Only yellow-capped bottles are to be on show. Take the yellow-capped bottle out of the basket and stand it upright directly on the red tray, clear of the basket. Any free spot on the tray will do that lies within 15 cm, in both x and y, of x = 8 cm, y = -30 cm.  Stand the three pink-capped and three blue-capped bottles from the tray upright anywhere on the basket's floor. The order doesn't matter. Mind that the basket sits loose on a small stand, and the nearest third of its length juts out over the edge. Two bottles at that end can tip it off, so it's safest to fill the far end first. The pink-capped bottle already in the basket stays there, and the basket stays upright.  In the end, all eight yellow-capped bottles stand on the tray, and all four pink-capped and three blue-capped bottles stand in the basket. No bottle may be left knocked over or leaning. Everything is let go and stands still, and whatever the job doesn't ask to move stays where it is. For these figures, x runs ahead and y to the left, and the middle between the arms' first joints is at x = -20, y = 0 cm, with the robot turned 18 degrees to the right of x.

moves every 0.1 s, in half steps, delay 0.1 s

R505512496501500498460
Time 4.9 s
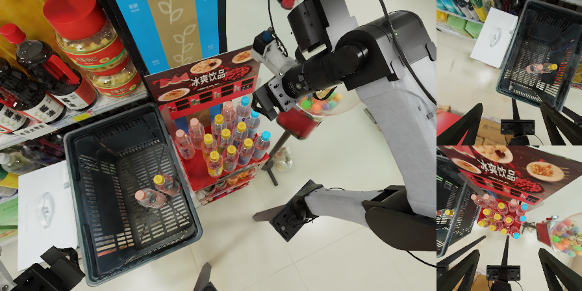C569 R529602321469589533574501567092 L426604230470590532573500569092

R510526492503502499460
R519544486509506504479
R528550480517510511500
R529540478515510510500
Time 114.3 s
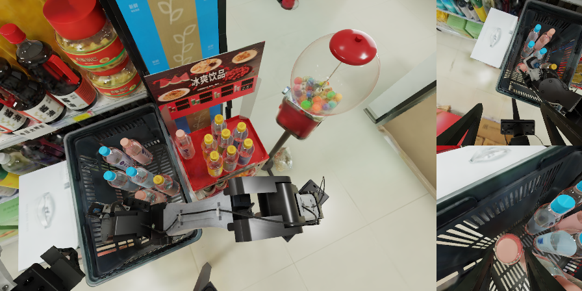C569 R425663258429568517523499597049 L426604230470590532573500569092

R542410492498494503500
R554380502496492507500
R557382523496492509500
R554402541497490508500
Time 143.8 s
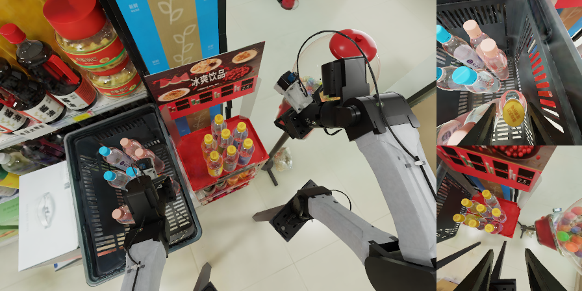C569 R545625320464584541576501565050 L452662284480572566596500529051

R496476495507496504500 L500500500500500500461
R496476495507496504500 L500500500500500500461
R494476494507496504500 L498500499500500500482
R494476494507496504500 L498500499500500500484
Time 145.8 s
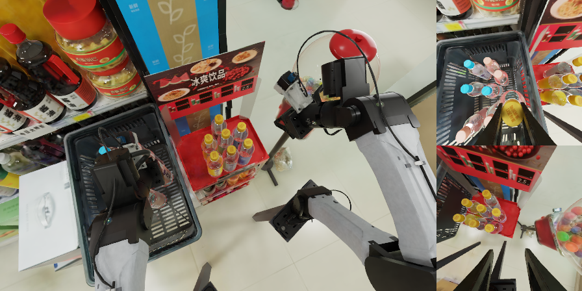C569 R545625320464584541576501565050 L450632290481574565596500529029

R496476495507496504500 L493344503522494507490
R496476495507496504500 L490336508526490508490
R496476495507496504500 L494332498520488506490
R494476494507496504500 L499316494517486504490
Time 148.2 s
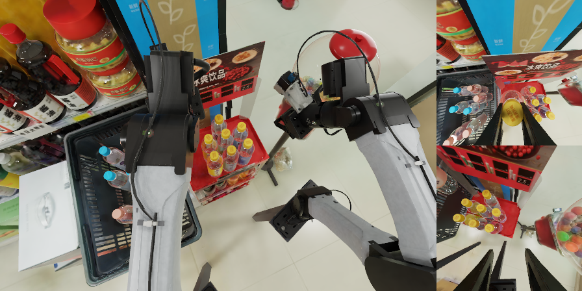C569 R545625320464584541576501565050 L475602319479570568595499530029

R496476495507496504500 L467550514509480501490
R496476495507496504500 L466546508511480502490
R494476494507496504500 L470544495509482501490
R494476494507496504500 L475536491511484502490
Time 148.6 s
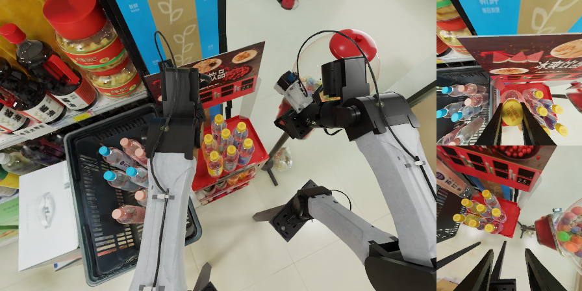C569 R545624320464584541576500565050 L474618323476571566594500534029

R496478495506496506500 L479532488512484501490
R496482495504496505500 L481506485513486502490
R496484495504496505500 L484502487513488502490
R496484495504496505500 L487504491515490503490
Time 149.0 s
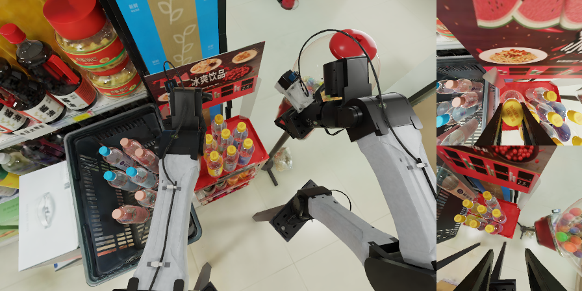C569 R545623320463583542576500565050 L473633323474573564593500537029

R496484495505496503500 L488518492514492504490
R496484495503496502500 L486508488511492502490
R496484495503496502500 L491514489509492504490
R496484495503496502500 L493524496511494502490
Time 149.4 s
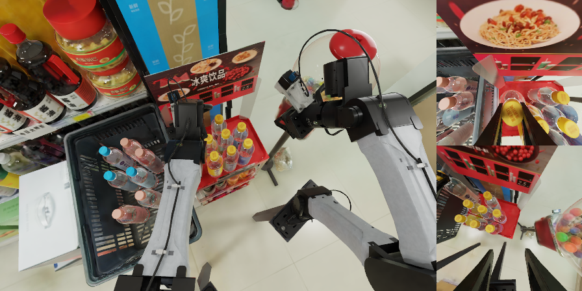C569 R545623320463583542576500565050 L473642323474572564592500538028

R496486495503496502500 L497538498511494502490
R498486496 L496530492505494503490
R498486496 L495536489501494503490
R496486495 L495536489499494502490
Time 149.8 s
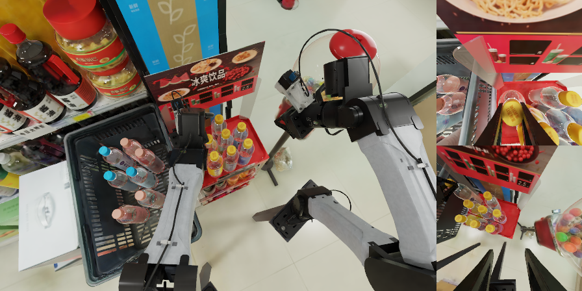C569 R545623320463583542576500566050 L474650323474571566593499538028

R496486495 L493530493501494503490
R496486495 L493526493501494503490
R496486495 L493518493
R496486495 L493510493502496501490
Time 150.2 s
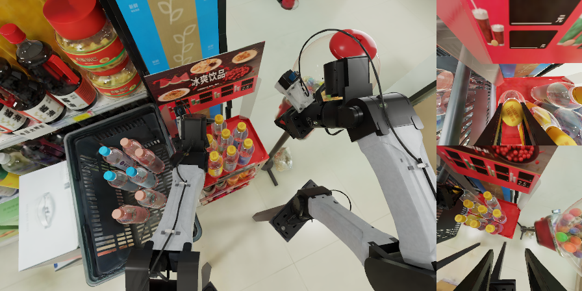C569 R545623319463583542575500566050 L474657322474573564593500538028

R497488498 L492508490
R497492498 L493514488497496501490
R498496499 L494520487
L494524484494496501490
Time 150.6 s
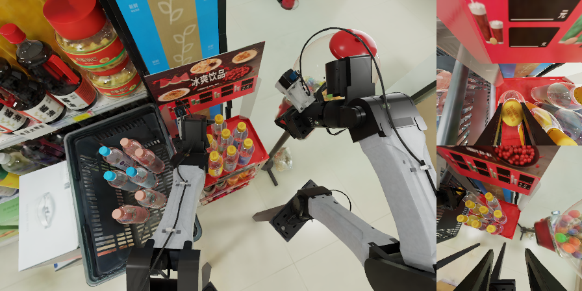C569 R544622319462582543575500567050 L474658322474572564593500538028

L495530482493496500490
L495530482493496500490
L495530482494496501490
L494530484494496501490
L495530482493496500490
L495530482493496500490
L495530482493496500490
L495530482493496500490
L495530482493496500490
L495530482493496500490
L495530482493496500490
L495530482494496501490
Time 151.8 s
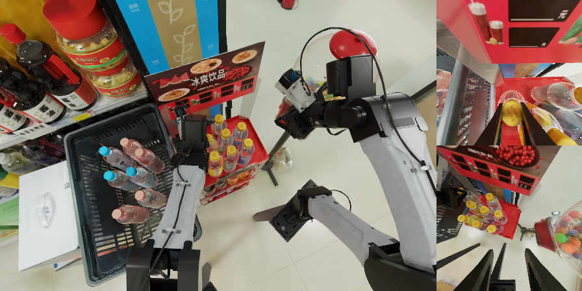C569 R544621319462582543574500567050 L474658322474572564593500538028

L495528482493498500490
L495528482493498500490
L495528482491498499490
L495528482491498499490
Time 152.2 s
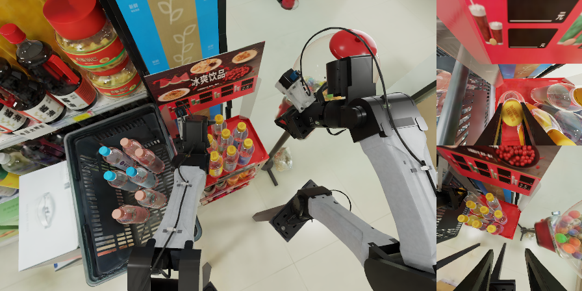C569 R544621319462582543574500567050 L474658322473571565592500538028

L496510488496498499522
L498492492500500500522
L498474496503500502515
L499450502508500503500
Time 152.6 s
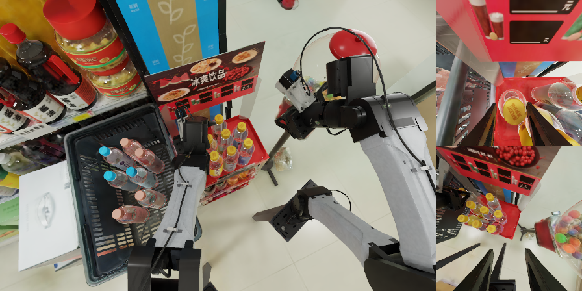C569 R544621319462582543574500567050 L474659322473572564592500539048

L504422498511502502500
L509396494512502501500
L513366477510504499500
L516348465509504497500
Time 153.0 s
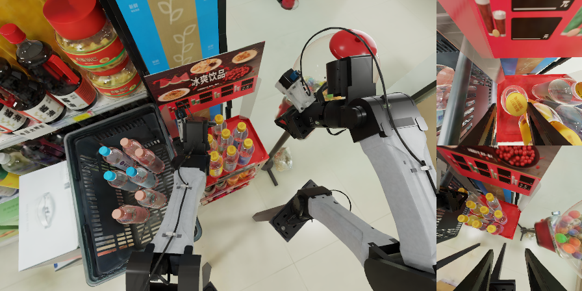C569 R544621319462582543574500567050 L475657318473574562592502538049

L509366453506502494500
L506392444504502493500
L505424438498502492500
L504444436497502491500
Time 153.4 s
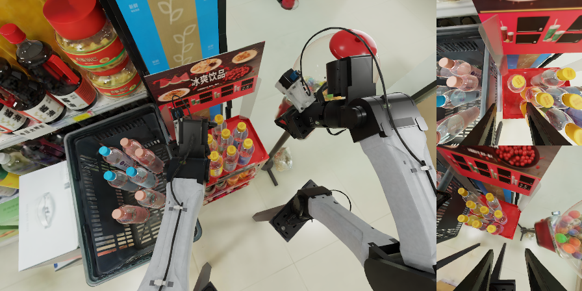C569 R544621319462582543574500567050 L475643309474577558592503538049

L503458437496500492500
L500464445497500493500
L500464457502500494500
L499464461502500494500
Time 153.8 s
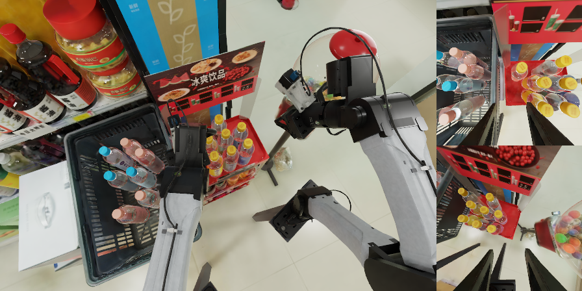C569 R544621319462582543574500567050 L476640300476581554592502538049

L501468469
L500468474
L502470475
L500468474
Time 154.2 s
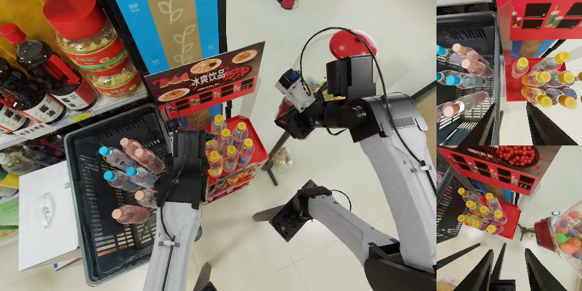C569 R544621319462582543574500567050 L476638296476581553592502538049

L500466474
L500466474
L500470478
L501474484
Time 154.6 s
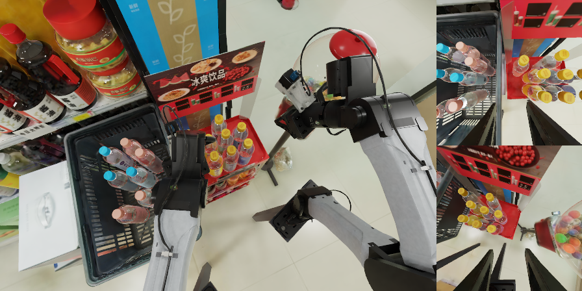C569 R544621319462582543574500567050 L476637294476581553592502538049

L502476487
L502478487
L501478488
L501478488
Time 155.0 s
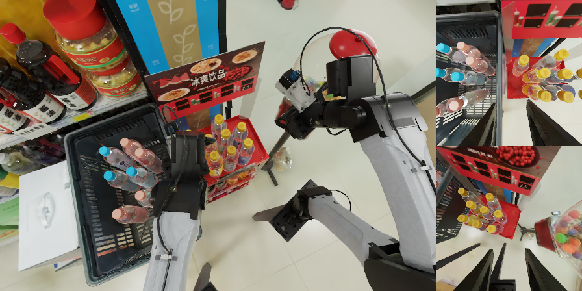C569 R544621319462582543574500567050 L476637293476581553592502539049

L501478488
L501478488
L501476488
L499476490
L500478493
L500484493
L500486493
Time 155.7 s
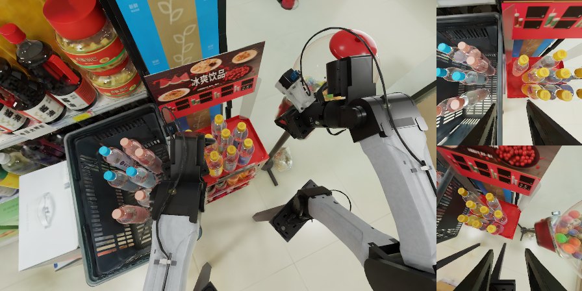C569 R544621319462582543574500567050 L476635293477581554592501538049

L502486494
L502486494
L500486493
L499486494
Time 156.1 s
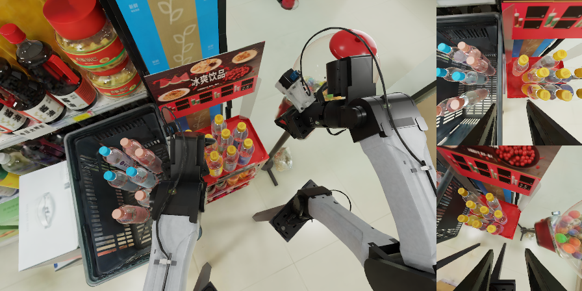C569 R544621319462582543574500567050 L476635293477581554592501538049

L500486493
L502486494
L502486494
L500486493
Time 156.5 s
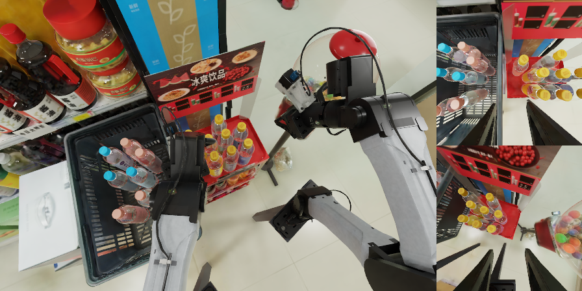C569 R544621319462582543574500567050 L476636293477581554592501538049

L499486494
L500486493
L502486494
L502486494
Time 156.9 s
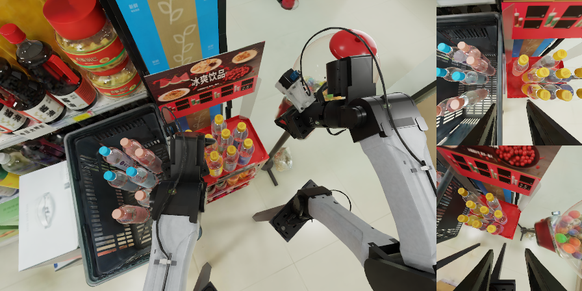C569 R544621319462582543574500567050 L476636293477581554592501538049

L499484494
L499484494
L501484496
L502484494
L502484494
L501484496
L499484494
L501484496
L502484494
L502484494
L499484494
done
